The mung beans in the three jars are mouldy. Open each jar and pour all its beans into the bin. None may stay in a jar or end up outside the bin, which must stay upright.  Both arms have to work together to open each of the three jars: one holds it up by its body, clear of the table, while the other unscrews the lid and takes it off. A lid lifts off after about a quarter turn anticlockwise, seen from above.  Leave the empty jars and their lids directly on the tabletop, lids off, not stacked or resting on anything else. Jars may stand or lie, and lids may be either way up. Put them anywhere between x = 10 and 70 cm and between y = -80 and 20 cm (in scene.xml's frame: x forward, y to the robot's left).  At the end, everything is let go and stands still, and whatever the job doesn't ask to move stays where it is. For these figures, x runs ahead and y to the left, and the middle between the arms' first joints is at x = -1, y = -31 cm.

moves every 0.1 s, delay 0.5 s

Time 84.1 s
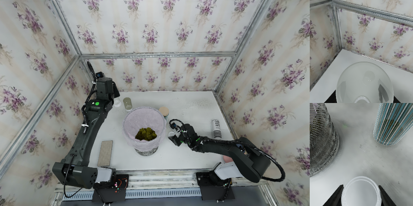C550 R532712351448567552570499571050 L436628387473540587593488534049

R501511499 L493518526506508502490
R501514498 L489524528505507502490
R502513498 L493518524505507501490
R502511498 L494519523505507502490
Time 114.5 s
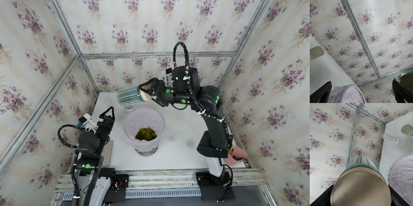C550 R491596345419536547548587516075 L445629344511496599539408492092

R513446491510500518490
R513447491510500518490
R513447491511500517490
R500500500500500500490 L500500500
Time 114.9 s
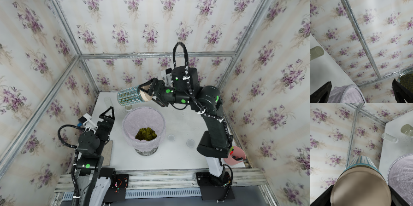C550 R491596345419536546548587515075 L445629344511496599538408492092

R500500500
R500497501
R501483500504500506490
R503467499507500512490
R504458497509500514490
R505455497510500515490
R505456497509500515490
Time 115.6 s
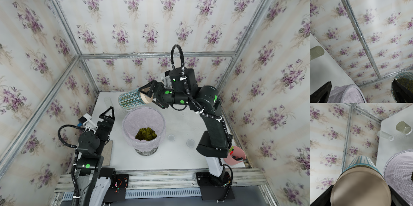C550 R490605345424548543557582509075 L445630344511496599538408492092

R505454497510500515490
R505456497509500515490
R504457497509500514490
R504456497509500514490
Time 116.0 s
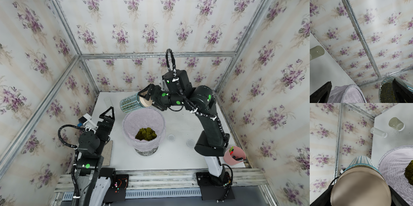C550 R490607346425550543558581508075 L445630344511496599538408492092

R504456497509500514490
R507450496511500516490
R509440494513500519490
R510439494513500520490
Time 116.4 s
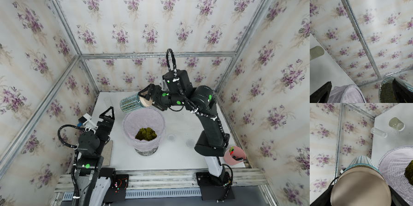C550 R490607346424549543558581508075 L445629344511496599538408492092

R507446495511500517490
R506450496511500516490
R505454497510500515490
R507448496511500517490
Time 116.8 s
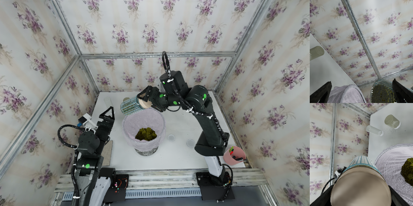C550 R489609346426552542560580507075 L445629344511496599538408492092

R506450496511500517490
R505453497510500516490
R505454497510500515490
R504457498509500514490
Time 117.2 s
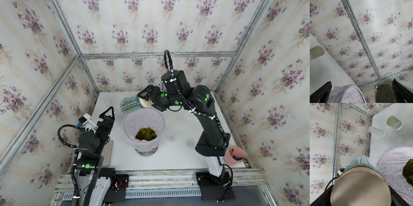C550 R490608346425551542559580507075 L445629344511496599538408492092

R504458498509500514490
R506452496510500516490
R506449496511500517490
R506451496510500516490
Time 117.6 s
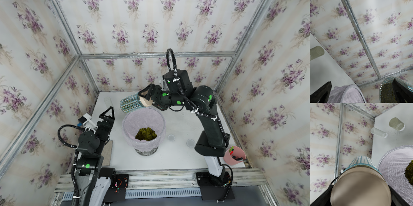C550 R490606346424549543557581509075 L445629344511496599538408492092

R505455497510500515490
R504456497509500514490
R505454497510500515490
R505454497510500515490
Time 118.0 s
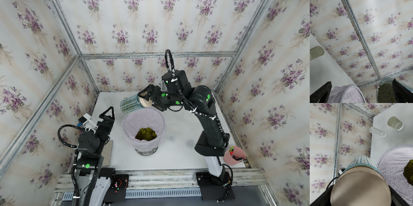C550 R490607346425550543558581508075 L445629344511496599538408492092

R507447495511500517490
R506449496511500517490
R505451497511500516490
R506450497511500516490
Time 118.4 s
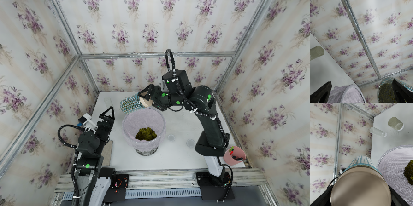C550 R489609346426552542560580507075 L445629344511496599538408492092

R505453497510500516490
R505453497510500516490
R505452497510500516490
R504455497510500515490
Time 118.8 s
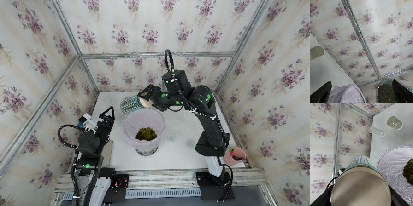C550 R490607346425550543559581508075 L445629344511496599538408492092

R503457498509500514490
R504456498509500515490
R504455498510500515490
R506449496511500517490
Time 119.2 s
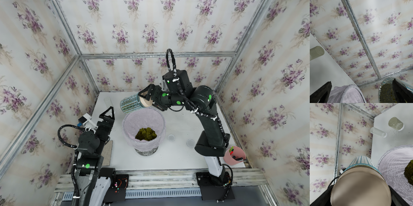C550 R490607345424549543558581508075 L445629344511496599538408492092

R505451497511500516490
R507452496510500515490
R508451495509500515490
R514440491511500518490
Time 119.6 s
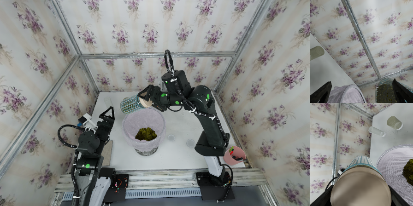C550 R490608346425551542559580508075 L445629344511496599538408492092

R522422485514500524490
R522415485516500527490
R520418486516500526490
R516430489513500522490
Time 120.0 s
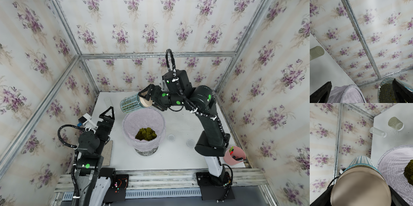C550 R489610346426553542561579506075 L445629344511496599538408492092

R518439487512500522490 L502496495502501496500
R522432484512500523490 L504492490503502493500
R515439490513500522490 L502496495502501497500
R516439489511500521490 L502494493502501495500
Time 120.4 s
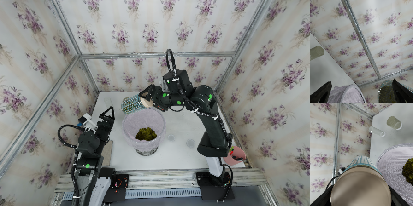C550 R492603344423546544556583510075 L445629344511496599538408492092

R513448491509500518490 L502497495501501497500
R512448491509500518490 L502497495501501497500
R512448491510500517490 L501497496
R512448491510500517490 L501498496
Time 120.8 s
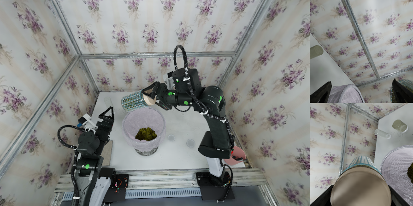C550 R495598342421542545552585512075 L445628343511495599535407491092

R513448492510500517490 L501498496
R514445491511500518490 L501498496
R514444490511500519490 L501498496
R514444490511500519490 L501498496
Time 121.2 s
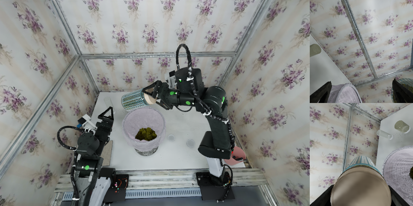C550 R495598342421542545551585511075 L445628343512494599533406491092

R514444491511500519490 L501498496
R513446491511500518490 L501498496
R513446491510500518490 L501498496
R513446491510500518490 L501499497
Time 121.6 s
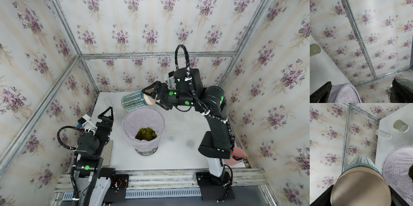C550 R494599343422543545552585510075 L445628343512494599533406491092

R513447491510500518490
R513446491511500518490
R500500500500500500490 L500500500
hold
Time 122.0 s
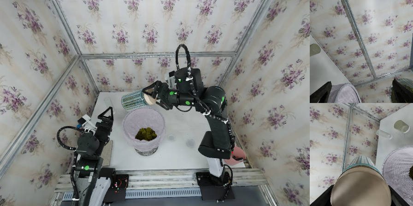C550 R495599342421542545552585511075 L445628342512494599533406490092

R500497500
R499484500503500506490
R501471498506500510490
R502463498508500513490
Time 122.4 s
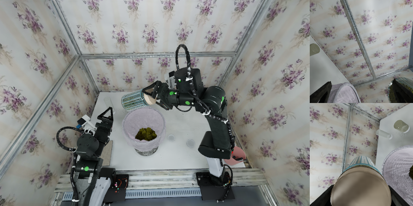C550 R495601342423545544554584509075 L445627342512493599532406490092

R503460497509500514490
R503459497509500514490
R502460498509500514490
R502461498508500513490
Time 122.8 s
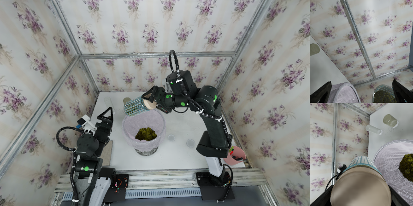C550 R494609343427555541562579504075 L445627342512493599532406490092

R502461498508500513490
R502460498509500514490
R505450496511500517490
R505448496511500518490
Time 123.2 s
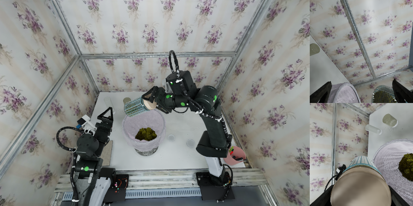C550 R494608343427554541561579504075 L445627342512493599532406490092

R503456497510500515490
R503457497509500515490
R503457497509500515490
R503457497509500515490 L503495496501501497500
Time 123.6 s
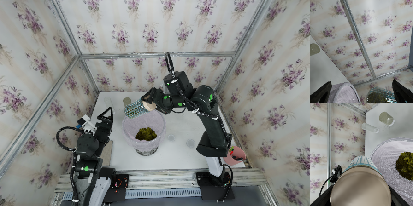C550 R494610343428556541562578503075 L445627342512493599532406490092

R503457497509500515490 L505490492503503494500
R503457497509500515490 L509483486505505489500
R502458498509500514490 L511478482506507485500
R502461498509500513490 L514476481507509481500
R502467498508500511490 L513477483506509479500
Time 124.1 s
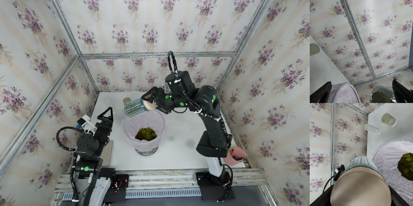C550 R494609343428556541562578503075 L446627342512493599532406490092

R500474500506500510490 L512478485506509478500
R498480501505500508490 L511477486506509478500
R496486503504500506490 L507475486506508478500
R495490504503500504490 L505476486506508479500
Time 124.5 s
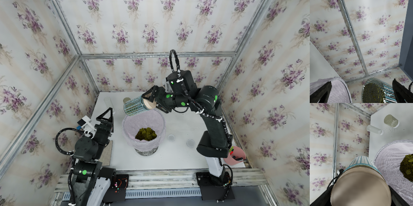C550 R495605342425551542559581506075 L450622337520486597519403482092

R495490504503500504490 L502477487505507481500
R494490504503500504490 L502478487505507482500
R495488503503500505490 L502480489504506484500
R496486503503500506490 L502482489504506485500
